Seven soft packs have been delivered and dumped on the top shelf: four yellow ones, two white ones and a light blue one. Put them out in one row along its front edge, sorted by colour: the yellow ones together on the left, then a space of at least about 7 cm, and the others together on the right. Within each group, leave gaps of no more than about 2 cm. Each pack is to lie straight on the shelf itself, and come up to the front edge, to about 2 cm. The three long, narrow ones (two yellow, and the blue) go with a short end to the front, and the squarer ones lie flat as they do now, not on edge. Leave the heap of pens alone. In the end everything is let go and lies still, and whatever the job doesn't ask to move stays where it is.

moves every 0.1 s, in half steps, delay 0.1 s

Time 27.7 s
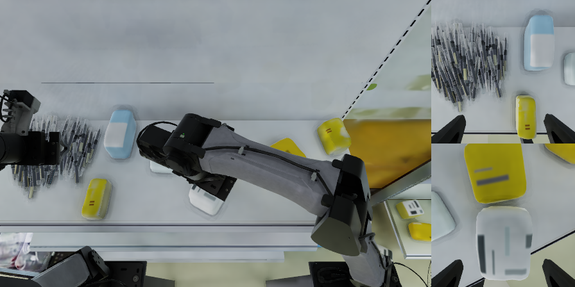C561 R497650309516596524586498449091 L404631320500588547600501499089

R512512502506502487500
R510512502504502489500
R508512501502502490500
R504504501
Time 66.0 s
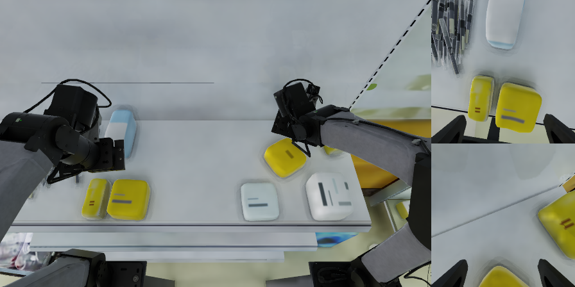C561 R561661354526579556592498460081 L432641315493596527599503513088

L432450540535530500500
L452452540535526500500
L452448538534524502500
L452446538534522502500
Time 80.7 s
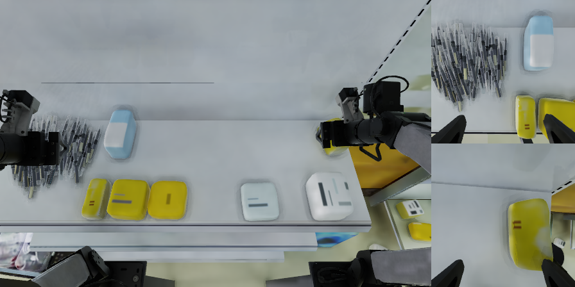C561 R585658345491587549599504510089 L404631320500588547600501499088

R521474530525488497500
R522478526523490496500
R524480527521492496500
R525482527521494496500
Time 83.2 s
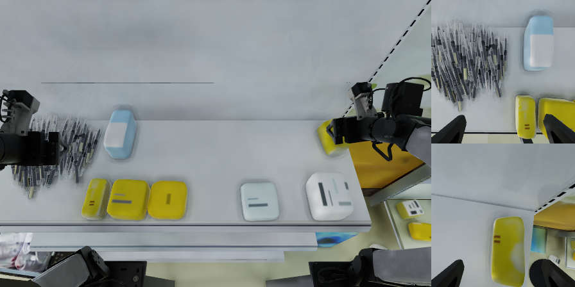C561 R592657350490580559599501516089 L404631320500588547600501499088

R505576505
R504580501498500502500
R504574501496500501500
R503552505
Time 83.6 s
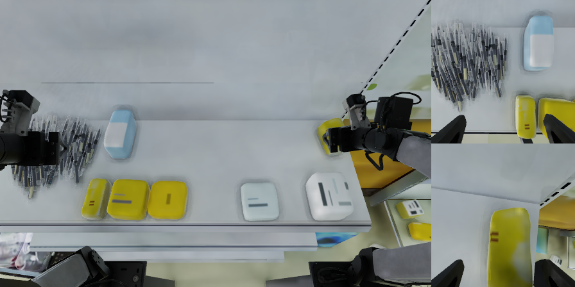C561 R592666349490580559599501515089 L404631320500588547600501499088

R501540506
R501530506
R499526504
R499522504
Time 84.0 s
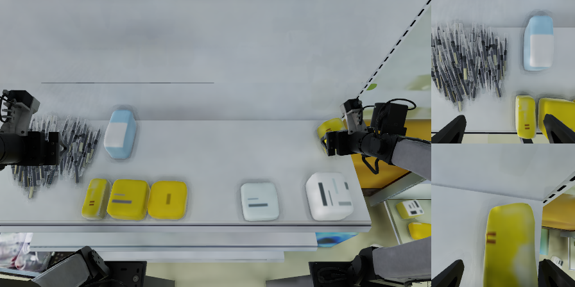C561 R593670349490579560599501515089 L404631320500588547600501499088

R500522500
R498524498494500501500
R499524496492500501500
R499520496494500501460
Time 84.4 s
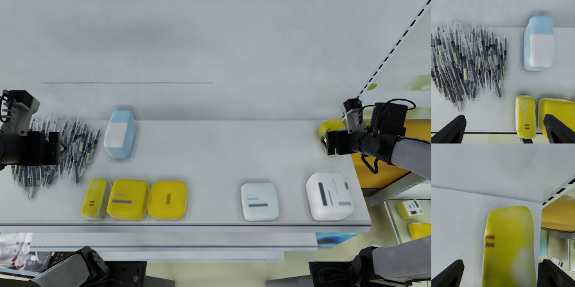C561 R593671350490580559599501515089 L404631320500588547600501499088

R500510498496500501460
R500504500498500500460
R500502500498500500460
R500502500498500500460
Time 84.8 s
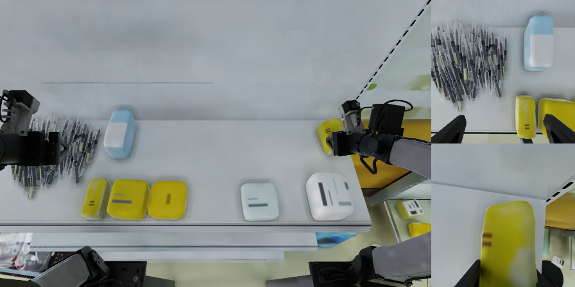C561 R592672350489580559599502516046 L404631320500588547600501499088

R502504498498502500460
R502504498498502500460
R494482489494506499490
R486462479490508498490
R467440461488516498490
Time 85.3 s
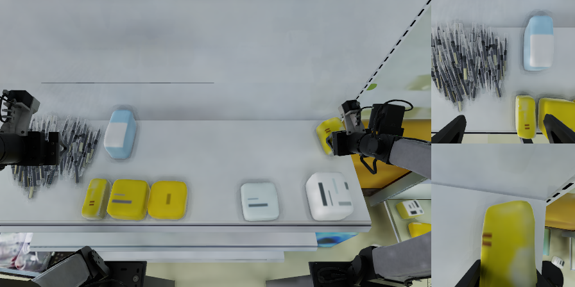C561 R592672349489581558599502515045 L404631320500588547600501499088

R447418447490520498490
R434416451498522498490
R437426458504524499490
R444446461504526499490
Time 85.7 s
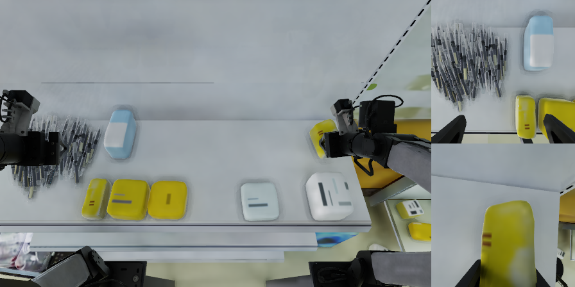C561 R580663342491583555599501513045 L404631320500588547600501499088

R446458462504526499490
R444464461506524499490
R440464460508524499490
R469472472508522499490
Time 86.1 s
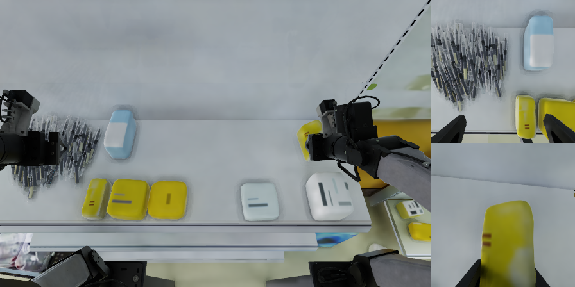C561 R567658337493582556599501510045 L404631320500588547600501499088

R469480470507524497490
R465486469505524497490
R444488461505520497490
R460486472504518499490
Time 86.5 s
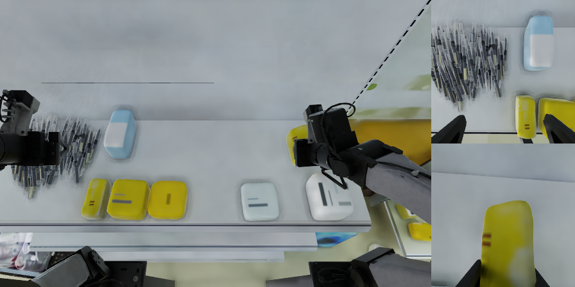C561 R557658332496583556600499508045 L404631320500588547600501499088

R466482477507520497490
R461480479509522498490
R440474473511518498490
R454470483512518500490
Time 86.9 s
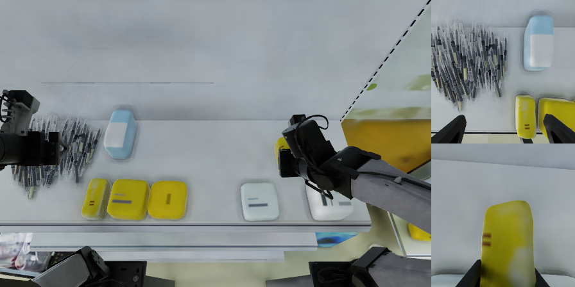C561 R549659326498583555600498507045 L404631320500588547600501499088

R458468486512520502490
R456470484510520500490
R438470474510518500490
R455472481510516500490
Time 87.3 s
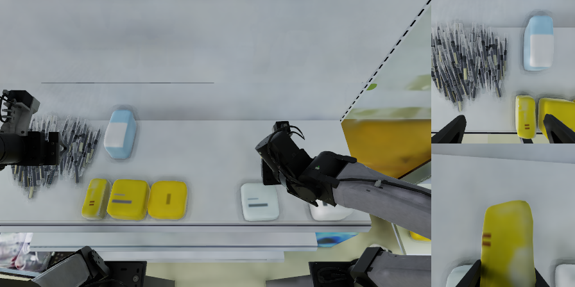C561 R536659321499583556600498506044 L404631320500588547600501499088

R459472480512518500490
R457474480511518498490
R440474473511516498490
R455474481510514500490
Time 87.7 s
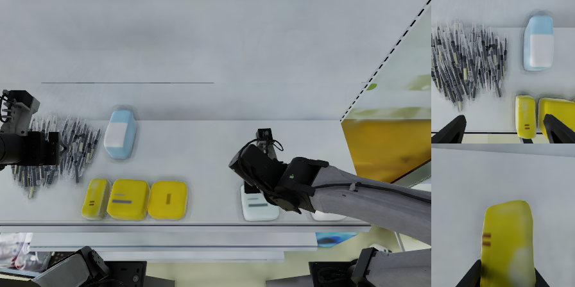C561 R525658316499583557600497505044 L404631320500588547600501499088

R461474481512516500490
R459476480513516498490
R440476473513514498490
R455478479511514498490
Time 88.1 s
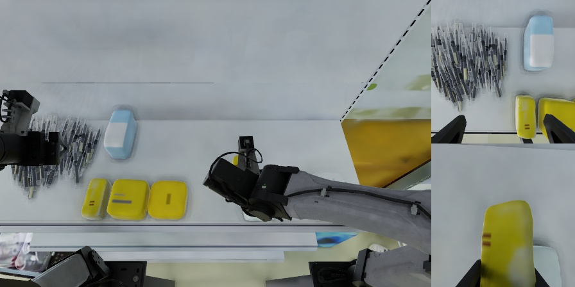C561 R514658311499582557600498504044 L404631320500588547600501499088

R457480482512514500490
R459484482512514500490
R443490477512512500490
R453488481512510500490
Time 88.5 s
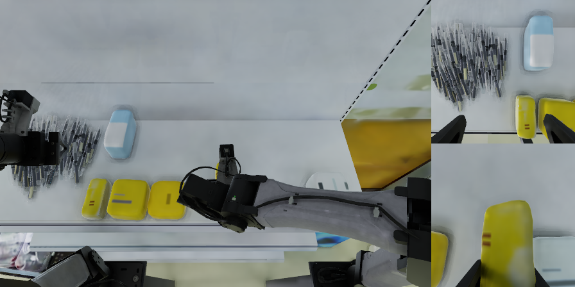C561 R503660306499582558600500503044 L404631320500588547600501499088

R458496484512510500490
R465502490512510502490
R463506491512508502490
R467504492512506502490
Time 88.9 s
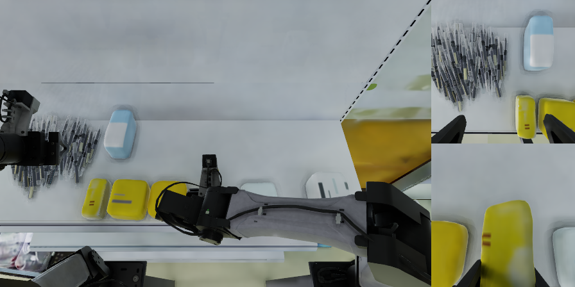C561 R496663303498582558600500502044 L404631320500588547600501499088

R474492499511506504490
R483490503512506502490
R489492506512506502490
R491498504512506500490
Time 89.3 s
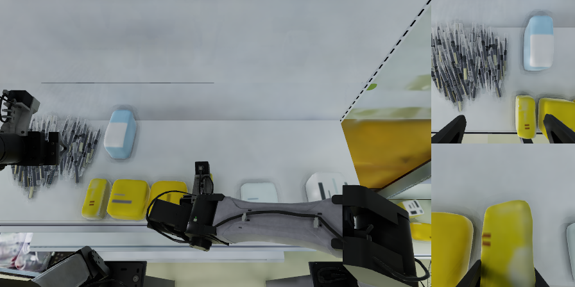C561 R492667301499582557600499502044 L404631320500588547600501499088

R491498502512504500490
R491496502512504500490
R493488505512504502490
R495490505512504502490
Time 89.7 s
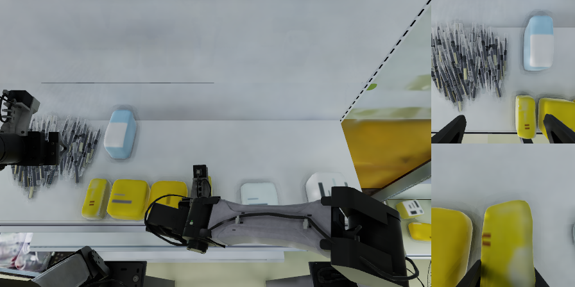C561 R492670300500582557600498503044 L404631320500588547600501499088

R497496506510504500490
R499500506510504500490
R501498504510504500490
R504498503508504499490
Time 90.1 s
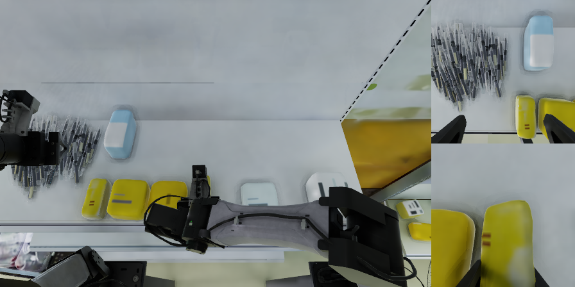C561 R491670301499581558600500502044 L404631320500588547600501499088

R506498501509504498490
R508498501507504497490
R508498501507504497490
R508498501507504497490
R508498501507504497490
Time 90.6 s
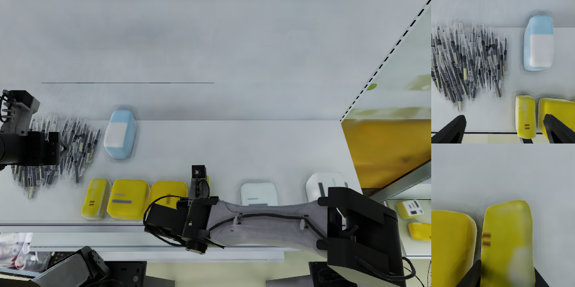C561 R490670301499581559600500502044 L404631320500588547600501499088

R508496501507504497490
R506496503
R506496503
R506496503
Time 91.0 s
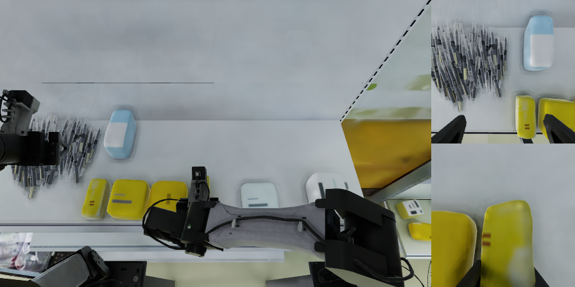C561 R490670301499579561600500501044 L404631320500588547600501499088

R504496501
R504498501
hold
hold
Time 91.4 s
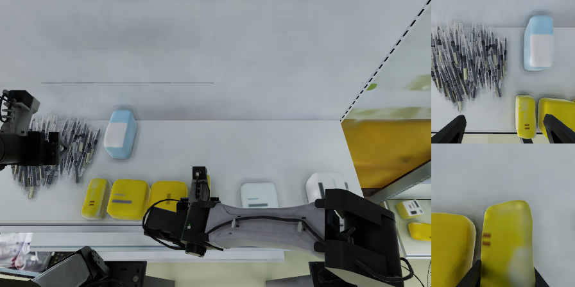C561 R491670301500579562600500500044 L404631320500588547600501499088

hold
hold
hold
hold
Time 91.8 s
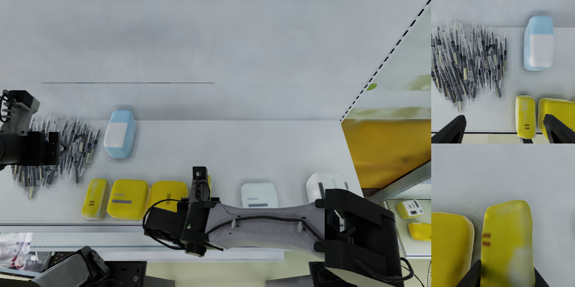C561 R491670301501579561600499500044 L404631320500588547600501499088

R498498500500498500522
R498498500500498500522
R498498500500498500519
hold
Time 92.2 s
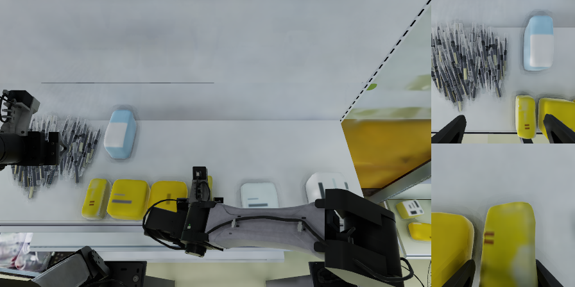C561 R491670301501579561600499500064 L404631320500588547600501499088

hold
hold
R506470499498500498500 L502504521506496501500
R514440499497500495500 L503510541511492504500
R513442498 L501510541511492504500
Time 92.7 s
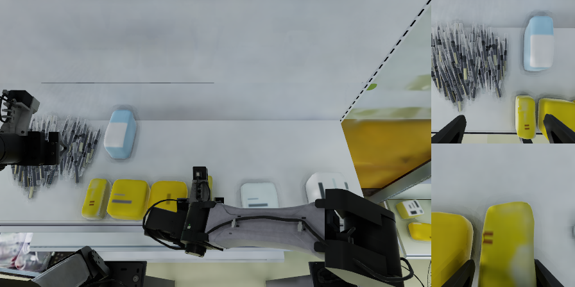C561 R492669301503579561600497500064 L405632321500588548600500500088

R516426503498498500500 L510516557513492505500
R522416504496498501500 L514518570517490505500
R521414506 L517522572516490503500
R533418510497496508500 L521524575518490503500
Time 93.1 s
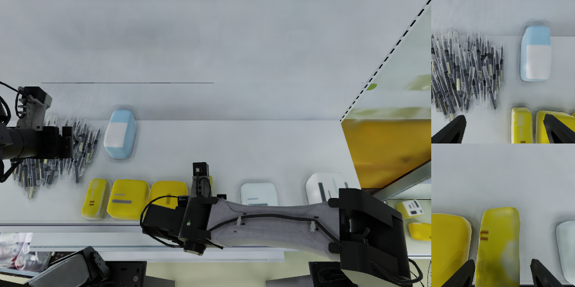C561 R493661300503579561600495501064 L409636328500586551600500500088

R550432513494496509500 L524520580522490504500
R563446514492496509500 L530520581524492504500
R577464512491494506506 L531520577522494504500
R582476509489494504506 L529520573520494504500
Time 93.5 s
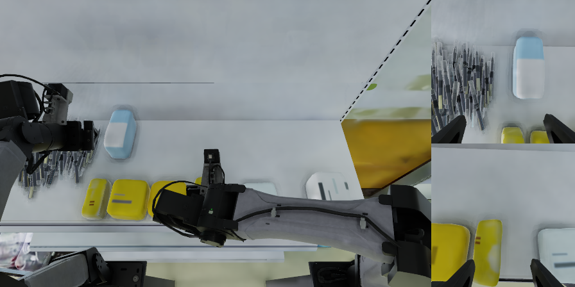C561 R500652303501579561600498502066 L415641336500584555600500500088

R584484507489492504500 L534520571520496504500
R554484506491494506500 L522512555516496503500
R552486504491492506505 L519510550516496503500
R557488502491492506505 L519510550516496503500
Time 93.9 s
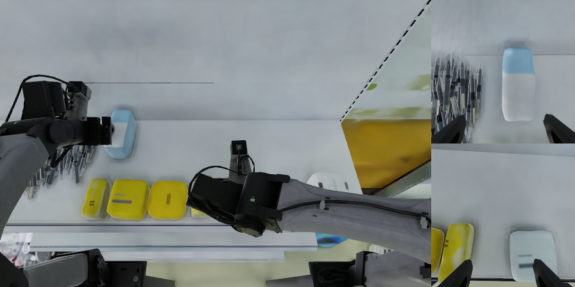C561 R515648306502580559600496502072 L421646344501581558600500499088

R577490502489492504500 L529520552514498503500
R560486503491494506500 L524518545512498502500
R559484501491492506505 L517510540512496502500
R565490498489490502505 L510502534512496502500
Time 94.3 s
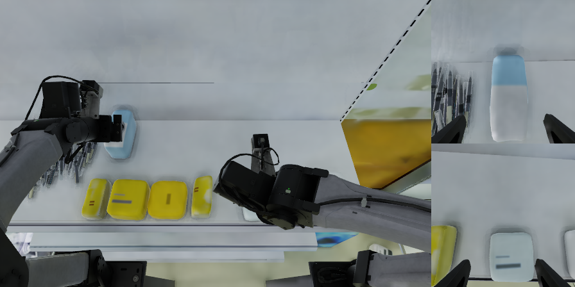C561 R526646307502582558600495503076 L426651349502580560600500497088

R580494498487490502500 L512502533512496502500
R564492498489490504500 L509504528510498502500
R562492495489488504505 L504500521508496503500
R566494494487486502505 L499498518508496503500
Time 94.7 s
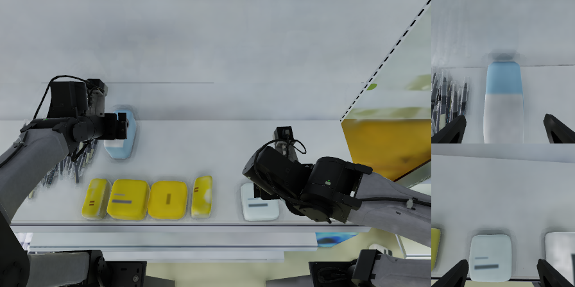C561 R539643309502583556600495503081 L428652351502579561600500496088

R578494496487486504500 L499496514508496503500
R582488499489484506505 L499496514508496503500
R576488498489482506505 L499498514506496503500
R565488498489478506500 L500498512506496503500
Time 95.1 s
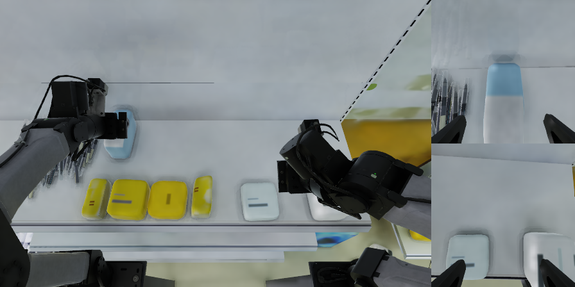C561 R554640311502585553600495503088 L428651352502578562600500497088

R563488499490478508500 L498498510
R561486501492476509500 L499498506
R558482503496476511500 L497498504
R554484506496478511500
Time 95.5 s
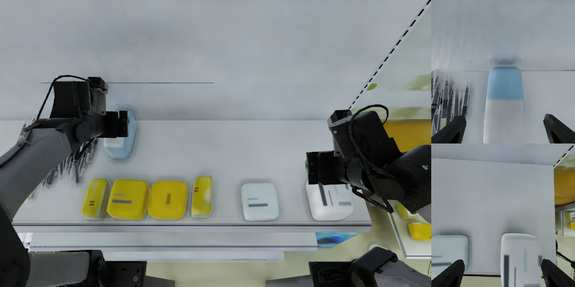C561 R569638313502587550600496503088 L428651353500577564600501499088

R553486512498482512500
R552482518498484512500
R531478518504484513500
R531470522506486511500
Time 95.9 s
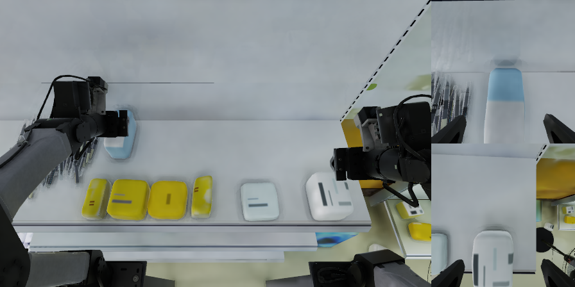C561 R583638314504589545600496500088 L428651353500577564600502499088

R530468524508488512500
R534466525510490512500
R530468524512492510500
R516470521512488510500
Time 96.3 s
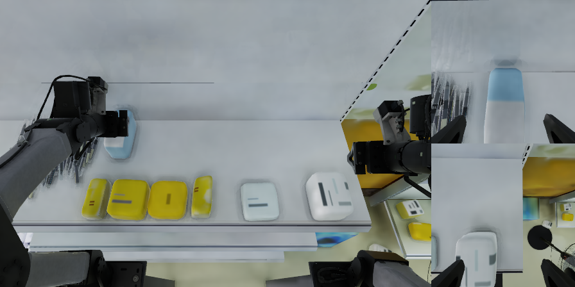C561 R591636316504590544600497499088 L428651353500577564600502499088

R502472521512488510500
R500472520512490510500
R498474520512490510500
R502474521513492508500
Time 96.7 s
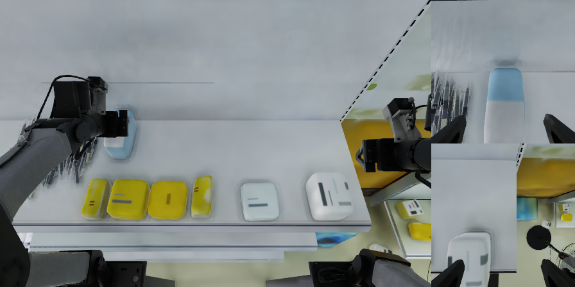C561 R595635316503590543600497499088 L428651353500577564600502499088

R502474521513494508500
R500474520513494508500
R500472520515494509500
R502474521514494511500
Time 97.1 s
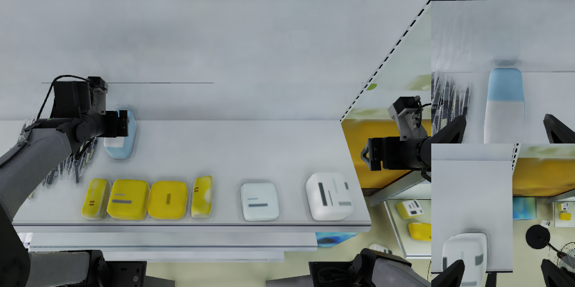C561 R598635317504590543600497498088 L428651353500577564600502499088

R496474520514494511500
R490476519513492508500
R484476519513492508500
R485476517513492508500
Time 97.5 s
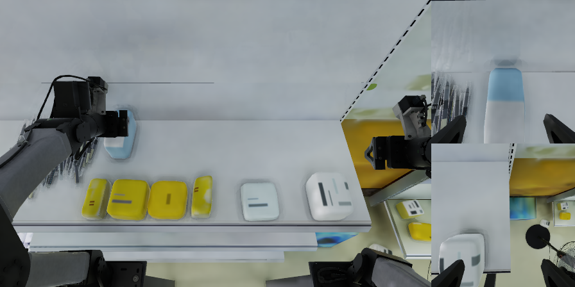C561 R600634317504590543600497497088 L428651353500577564600502499088

R487476518515494509500
R487478518515494509500
R487480516513494508500
R491482515511494506500
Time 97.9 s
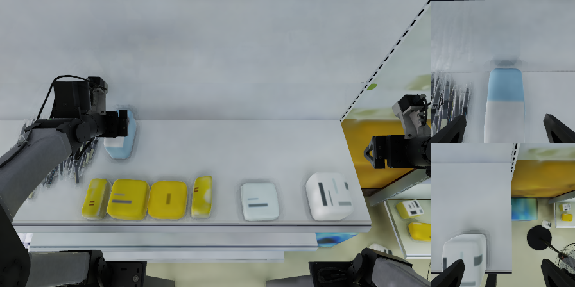C561 R598634318501590545600500499088 L428651353500577564600502499088

R495484513509496504500
R498490510508498501500
R499494506
R501496504
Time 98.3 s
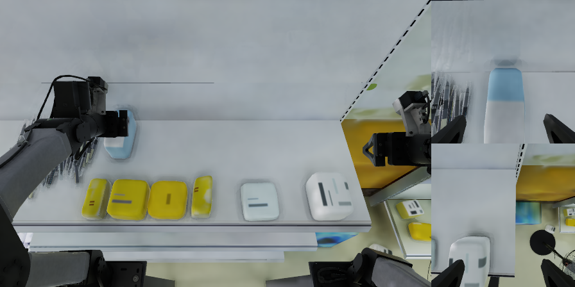C561 R598632319498588548600502501088 L428651353500577564600502499088

hold
hold
hold
hold
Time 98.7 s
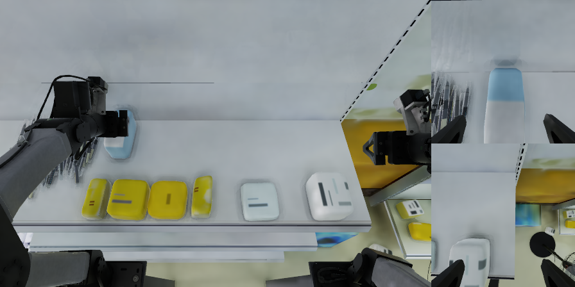C561 R598631320498587549600502501088 L428651353500577564600502499088

R500504498
R500504498
R500504498
R500504498
R500504498
R500504498
R500504498
R502504498
R503504496
R502504498 L501516508504502499500
R500504498 L499532516506502499500
R500504498 L499554514506502499500
R500504498 L501558516508502499500
R500504498 L501546514510502500500
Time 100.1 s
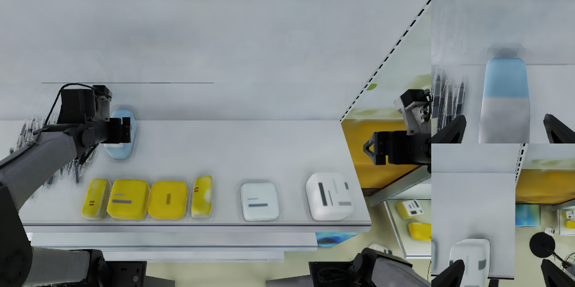C561 R598631320498587549600501501088 L428662351500580560600501499088

R500504498 L503532517512502500500
L502514521514502501500
L502506523514502501500
L500494522514500501500
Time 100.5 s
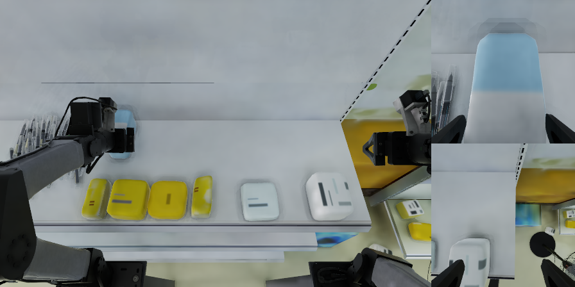C561 R598632320498587549600502501088 L428669350500580559600501499088

L500490522512500500500
L500486520512500500500
L501486518510500500500
L499488516510500500500
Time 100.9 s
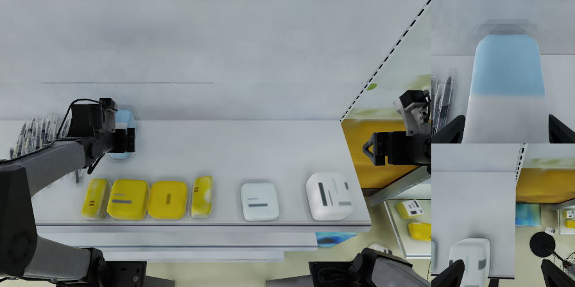C561 R598632320498587549600502501088 L428669351500579561600501499088

L499488514508500499500
L500490512506500499460
L501494508504500501460
L501496506502500500460
